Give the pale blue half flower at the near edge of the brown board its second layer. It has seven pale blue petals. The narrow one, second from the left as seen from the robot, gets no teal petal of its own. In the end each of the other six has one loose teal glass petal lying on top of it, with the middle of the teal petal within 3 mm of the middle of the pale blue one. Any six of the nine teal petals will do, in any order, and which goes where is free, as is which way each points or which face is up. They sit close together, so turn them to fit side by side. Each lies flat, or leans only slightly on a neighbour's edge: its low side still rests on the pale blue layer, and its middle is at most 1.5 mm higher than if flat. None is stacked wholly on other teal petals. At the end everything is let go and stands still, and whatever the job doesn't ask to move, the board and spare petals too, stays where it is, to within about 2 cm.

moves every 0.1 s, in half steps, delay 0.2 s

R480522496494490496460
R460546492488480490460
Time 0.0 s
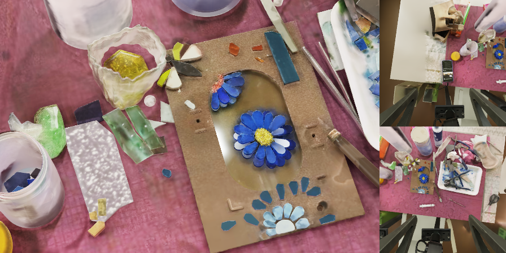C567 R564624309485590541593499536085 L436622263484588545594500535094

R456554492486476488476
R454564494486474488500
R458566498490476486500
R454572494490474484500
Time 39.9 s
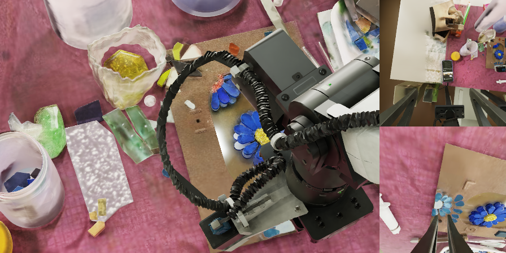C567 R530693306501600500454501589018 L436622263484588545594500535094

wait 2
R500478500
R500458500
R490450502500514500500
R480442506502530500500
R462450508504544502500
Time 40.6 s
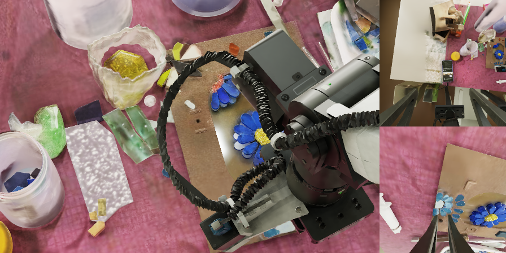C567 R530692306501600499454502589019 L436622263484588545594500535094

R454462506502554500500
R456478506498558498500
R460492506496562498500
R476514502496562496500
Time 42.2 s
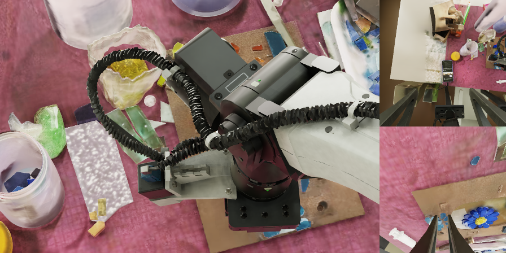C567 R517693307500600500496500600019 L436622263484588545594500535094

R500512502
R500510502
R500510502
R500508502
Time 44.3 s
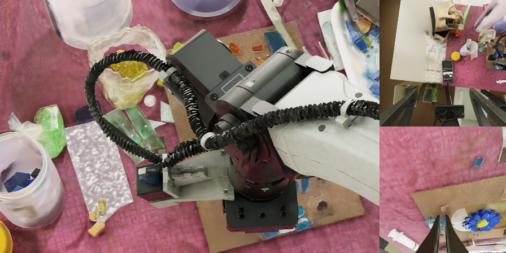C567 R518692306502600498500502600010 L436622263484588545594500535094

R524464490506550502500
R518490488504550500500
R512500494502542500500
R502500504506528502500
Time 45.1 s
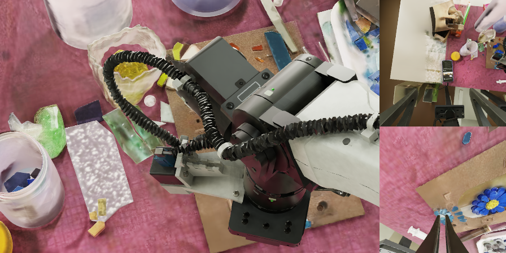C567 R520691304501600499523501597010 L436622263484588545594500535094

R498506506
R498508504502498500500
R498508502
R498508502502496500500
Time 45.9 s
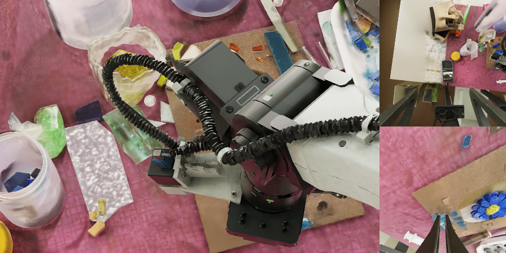C567 R520693305500600500522500598010 L436622263484588545594500535094

hold
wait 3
R500498500500500500510
R500500500500500500510
R500500500500500500508
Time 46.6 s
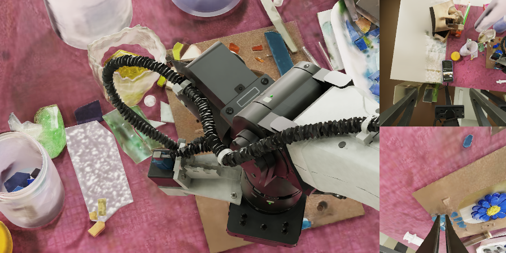C567 R520693304500600500521500598013 L436622263484588545594500535094

hold
hold
hold
hold
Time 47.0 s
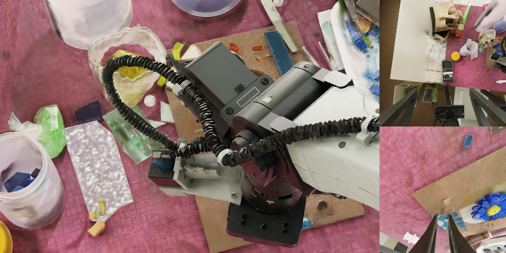C567 R520693304500600499521501598020 L436622263484588545594500535094

R500478500
R500458500
R504450512500514500500
R508440524502528500500
R514450538502542500500
R522466542502552500500
R520492532500554498500
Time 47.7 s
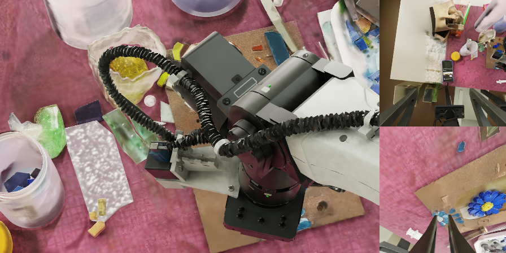C567 R519689306500600500526500596020 L436622263484588545594500535094

R510512518498552498500
R500520508498544498500
R496522508498528498500
R494520508500516500500
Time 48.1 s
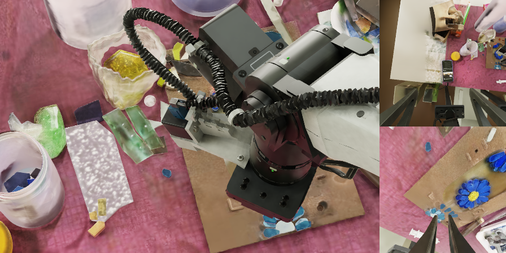C567 R522689310500600499547500588020 L436622263484588545594500535094

R494520508502506500500
R492520506
R494522504500500500500
R496522502
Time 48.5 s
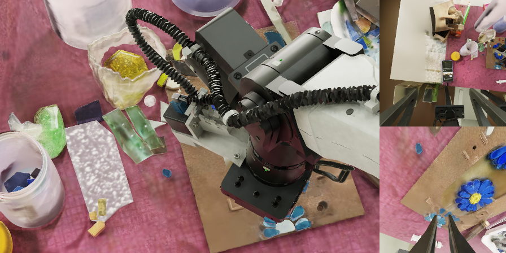C567 R521691311500600500550500587020 L436622263484588545594500535094

R498520502500498498500
R498516502
R498514502
R500512502
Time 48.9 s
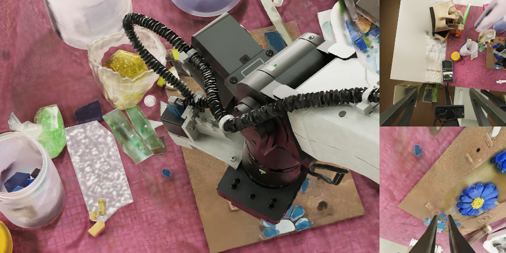C567 R520693311500600500549500587020 L436622263484588545594500535094

R500512500
R502510500
R502510500
R502510500
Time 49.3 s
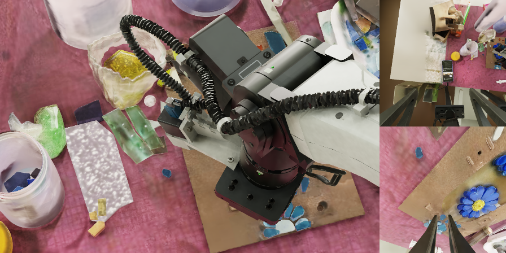C567 R520694311500600500549500587020 L436622263484588545594500535094

R502510500
R502508500
R502504500
hold
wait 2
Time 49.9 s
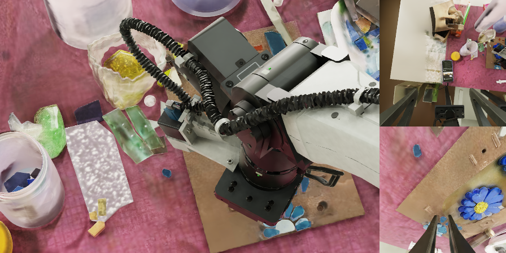C567 R520695311500600500549500587020 L436622263484588545594500535094

R500500500500500500489
R500500500500500500489
R500500500500500500494
hold
hold
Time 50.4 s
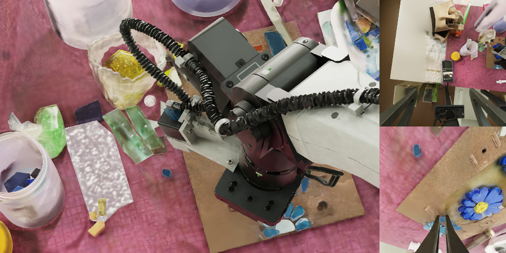C567 R520695311500600500549500587010 L436622263484588545594500535094

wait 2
R500478500
R500458500
R506440498500512500500
R510422496500526500500
R518426492502538500500
R528434488504546502500
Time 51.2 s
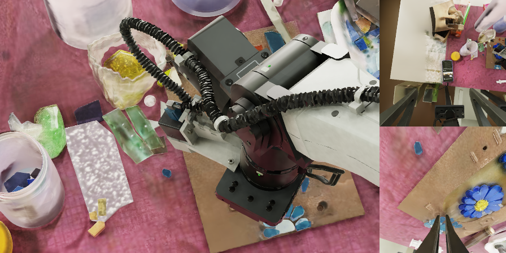C567 R520693310502600498550501586010 L436622263484588545594500535094

R530446486506550504500
R534462484504552502500
R524486488502554500500
R512498496502552502500
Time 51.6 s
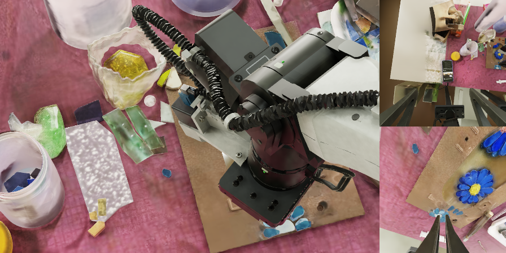C567 R523688307501600499565500576010 L436622263484588545594500535094

R504498502504544502500
R498498508506528504500
R494500510506514504500
R494504508506506504500
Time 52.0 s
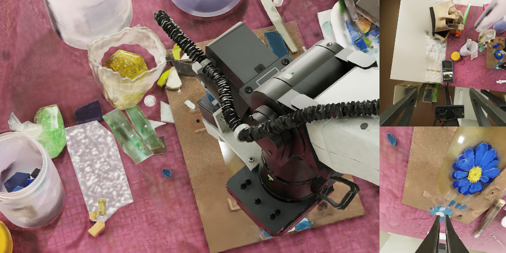C567 R524690306502600497577500564010 L436622263484588545594500535094

R496506508504502502500
R498508508502500502500
R496506508
R498508506502498502500
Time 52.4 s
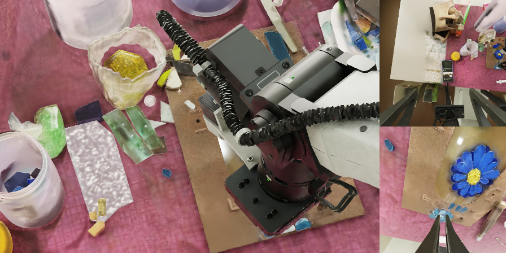C567 R524692307501600499578500563010 L436622263484588545594500535094

R498506504
R498506502
R498502504
hold
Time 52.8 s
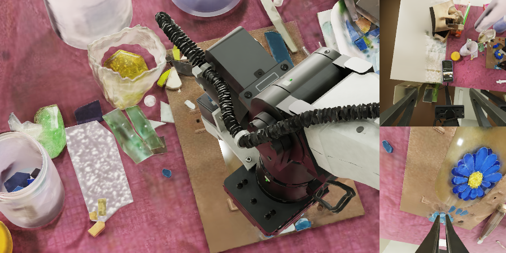C567 R523693307501600499577500564010 L436622263484588545594500535094

hold
hold
hold
R500500500500500500507
R500500500500500500507
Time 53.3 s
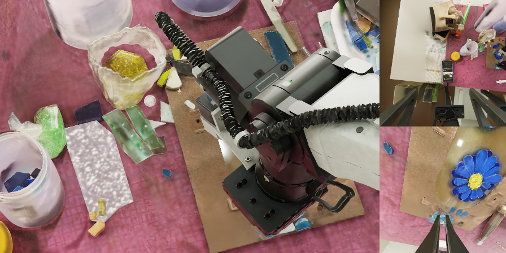C567 R523693307500600500577500564010 L436622263484588545594500535094

R500500500500500500506
hold
hold
hold
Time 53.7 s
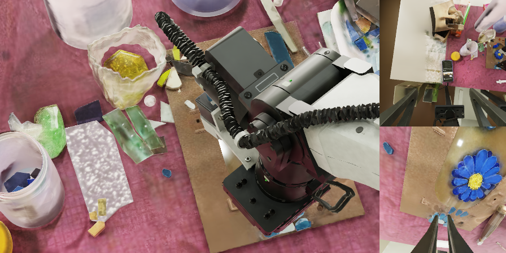C567 R523693307500600500577500564017 L436622263484588545594500535094

hold
R500478500
R500456500
R506440486500514500509
R510426474500528502509
R520426454502536502513
R522428444504538504508
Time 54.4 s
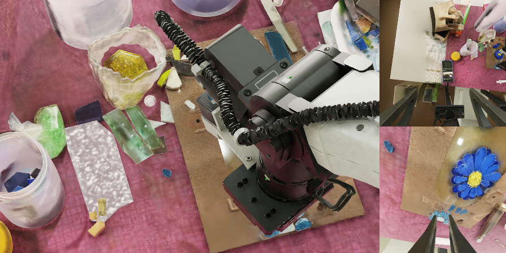C567 R524691306502600498579500562026 L436622263484588545594500535094

R526444436502536502500
R526460444498532500500
R524470452498530500508
R520474460498528500508
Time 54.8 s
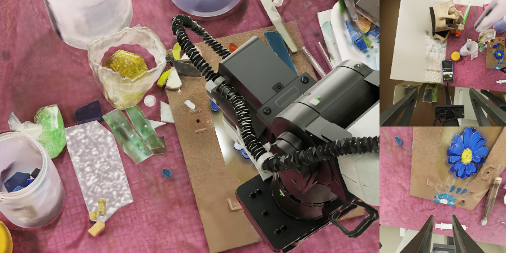C567 R526684299500600500586500551034 L436622263484588545594500535094

R518474464500524502505
R514472468500522502500
R514474470500520502500
R512474472500520502500
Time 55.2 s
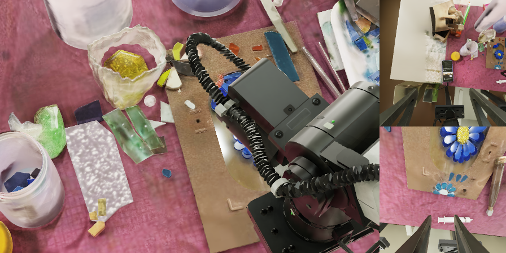C567 R529684295501600499591500542042 L436622263484588545594500535094

R512476470500520502500
R512476472500518502500
R510476478500514502500
R508476484500510502500
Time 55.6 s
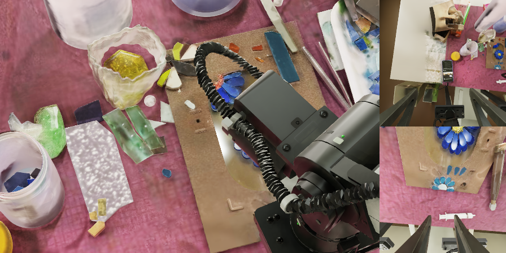C567 R530683292501600499593500537042 L436622263484588545594500535094

R506478486500508502500
R506478486500508502500
R506478486500508502500
R506478486500506502500
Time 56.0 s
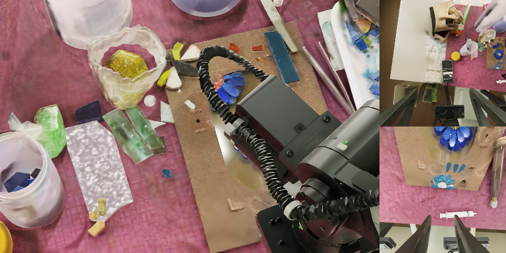C567 R530683292501600499594500535042 L436622263484588545594500535094

R506482488
R504490490
R502498492
R502502496
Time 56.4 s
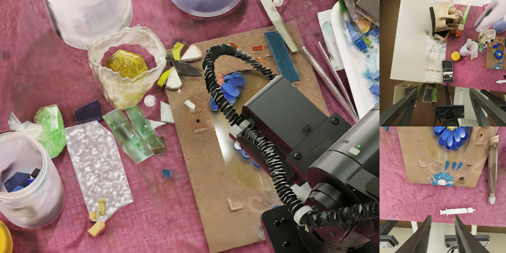C567 R531680291500600500594500533042 L436622263484588545594500535094

hold
hold
hold
hold
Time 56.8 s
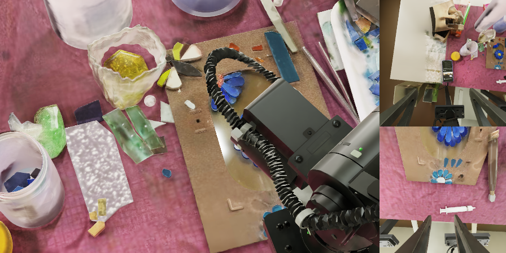C567 R531680290500600500595500532044 L436622263484588545594500535094

R500500502500516502510
R500500502498532502510
R500502508498544502505
R500502512498552504500
R498504516500554504500
R498506522500558504500
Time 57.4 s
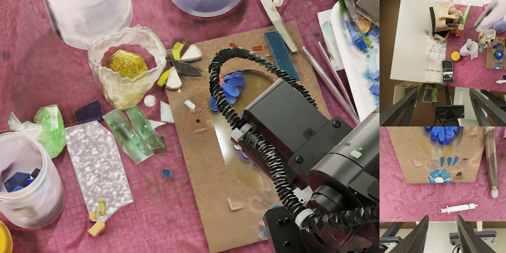C567 R531680290500600499598500518051 L436622263484588545594500535094

R496506526502558504500
R494508532502558506500
R492510538502558506500
R490512542504558506500
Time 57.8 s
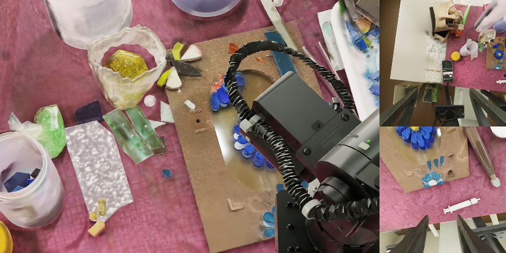C567 R532680291499600498600501491051 L436622263484588545594500535094

R488516546504558506500
R486514548506558506500
R486514550506560506500
R484510552508560508500
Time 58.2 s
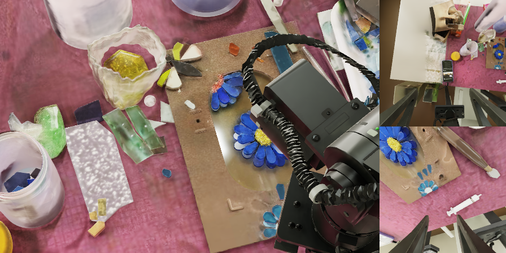C567 R533682294498600499593502465051 L436622263484588545594500535094

R484510554508560508500
R484508554508558508500
R484508554508558506500
R484506552508558506500
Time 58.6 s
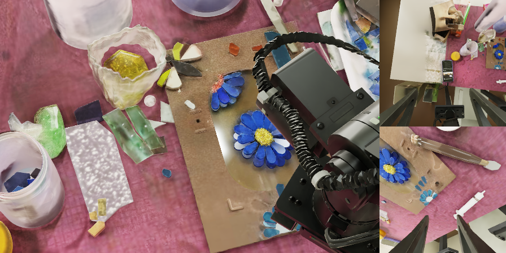C567 R533683297496600500580503440051 L436622263484588545594500535094

R484506550510558506500
R486506548510560504500
R488506544510560504500
R490506544510560502500
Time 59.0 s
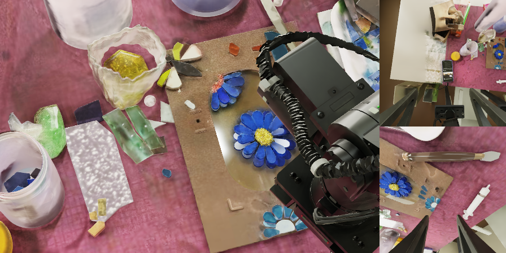C567 R532684300495600502559505419051 L436622263484588545594500535094

R488514540512560500500
R488524538512558498500
R488524536512544498500
R490528530510524498500
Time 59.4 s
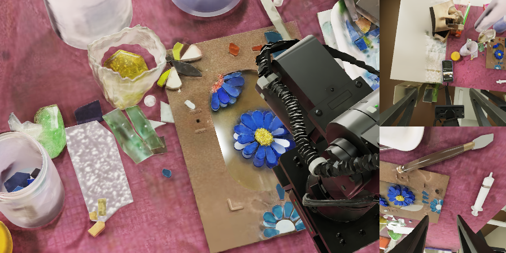C567 R532685302495600505535507406051 L436622263484588545594500535094

R490530524508508496500
R494534520506500496500
R496536516504496494500
R496534514504494494500
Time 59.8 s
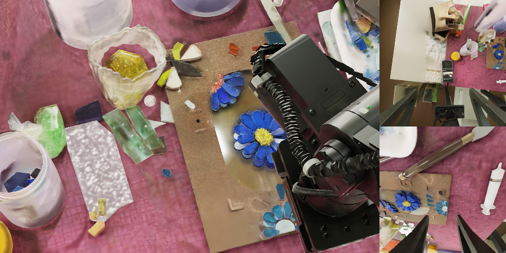C567 R530686304494600508529509405051 L436622263484588545594500535094

R496532516504492494500
R496530514504492494500
R496528514504490494500
R496526514504490494500
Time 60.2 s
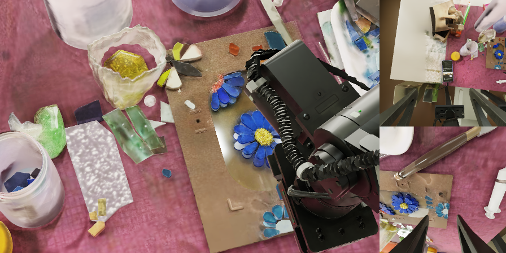C567 R530688304494600508529509405051 L436622263484588545594500535094

R498524512504490494500
R500522512504492494500
R500520512504492494500
R500520512504494494500
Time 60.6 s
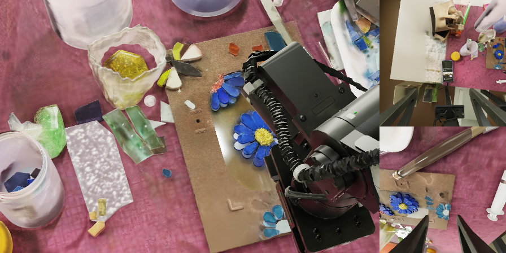C567 R529689304494600508530509405051 L436622263484588545594500535094

R500520512504494494500
R502516510504494494500
R502510508
R502504506
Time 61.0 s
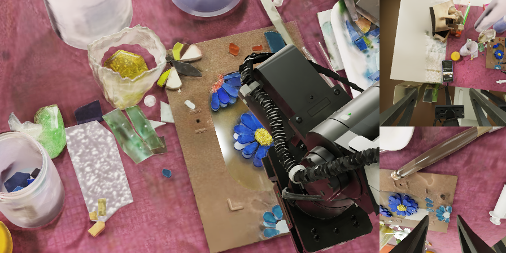C567 R529691305496600509533510406051 L436622263484588545594500535094

hold
hold
hold
hold
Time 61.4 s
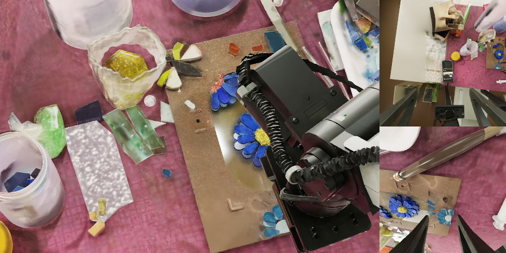C567 R529692306497599510534511407051 L436622263484588545594500535094

R498504498
R498510500
R498512500
R498510500
R498506500
hold
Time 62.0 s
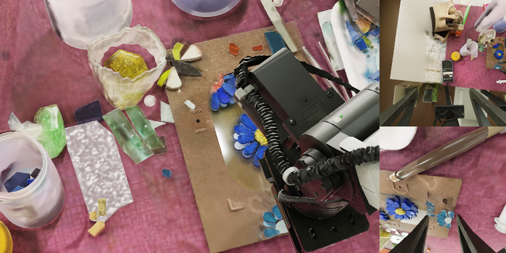C567 R529693306497600509534510407051 L436622263484588545594500535094

hold
hold
hold
hold
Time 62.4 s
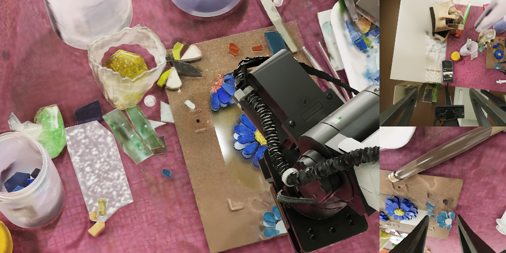C567 R529693306497599510534510407051 L436622263484588545594500535094

R500500500500500500488
R500500500500500500488
R500500500500500500492
hold
hold
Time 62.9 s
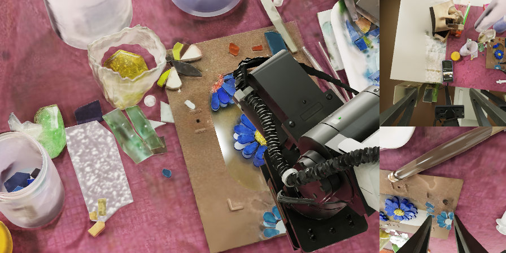C567 R529694306497599510534510407039 L436622263484588545594500535094

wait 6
R500500500500500500506
R500500500500500500506
R500500500500500500505
hold
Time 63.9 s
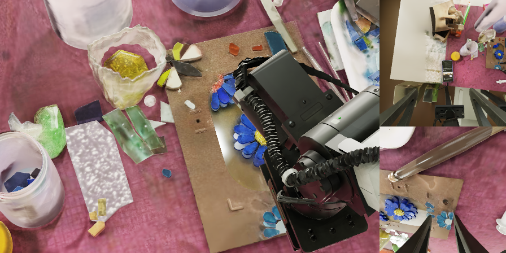C567 R529694306497599510534510407044 L436622263484588545594500535094

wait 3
R500478500
R500456500
R490438490496486498508
R478422484494472498508
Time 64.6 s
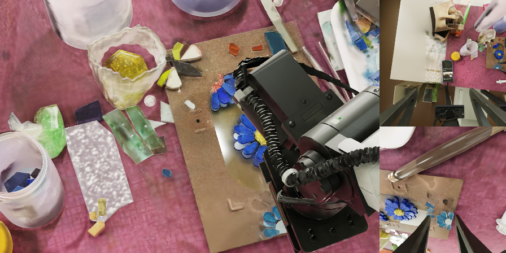C567 R529693305497600509535509407047 L436622263484588545594500535094

R462424470492464498512
R462436458490464498509
R466450450490470496505
R474460458490476498500
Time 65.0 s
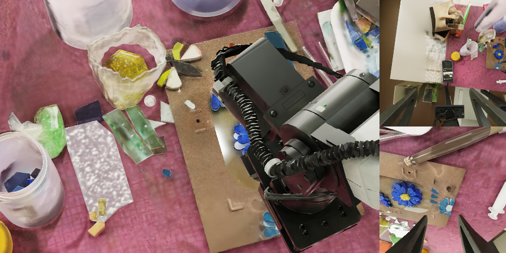C567 R524686303498600507547508412061 L436622263484588545594500535094

R478466464490480498508
R482470472490484500508
R482474476490484500505
R484480476490486500500
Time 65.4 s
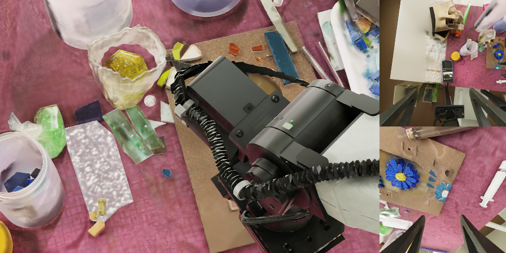C567 R520683298500600505557504418068 L436622263484588545594500535094

R484482478490486500500
R484484478490486500500
R482482478490486500500
R486484482490490502500
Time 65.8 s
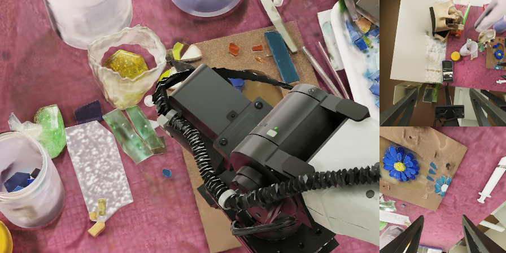C567 R518682296500600503562502422069 L436622263484588545594500535094

R490484486492492502500
R494484488492496502500
R496484490494496502500
R494484490494498502500
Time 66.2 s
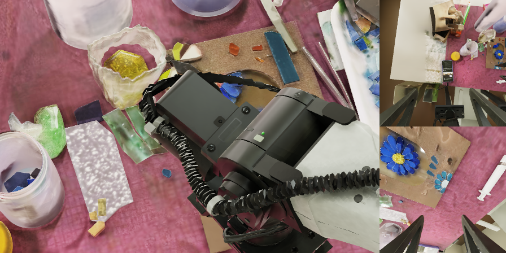C567 R517682295501600502565501424069 L436622263484588545594500535094

R494484492494498502500
R496486492494498502500
R498492494
R502498494
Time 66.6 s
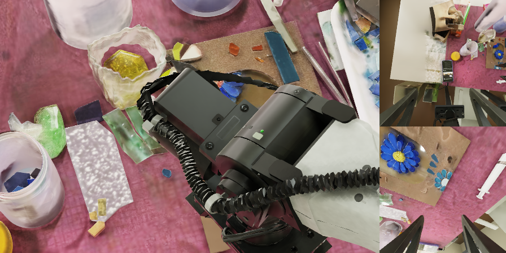C567 R516680295500600501565501424069 L436622263484588545594500535094

hold
hold
hold
hold
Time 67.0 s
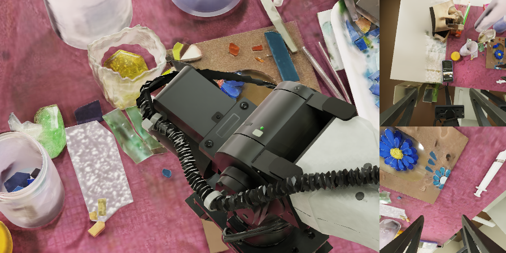C567 R516680293500600499566499425069 L436622263484588545594500535094

hold
hold
hold
hold
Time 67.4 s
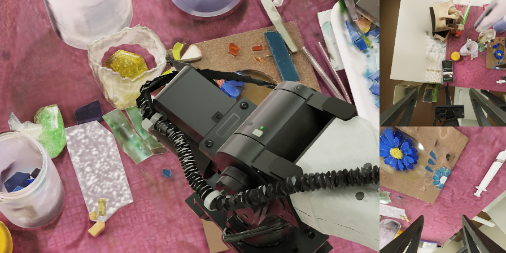C567 R516680294500600499566499425069 L436622263484588545594500535094

hold
hold
hold
hold
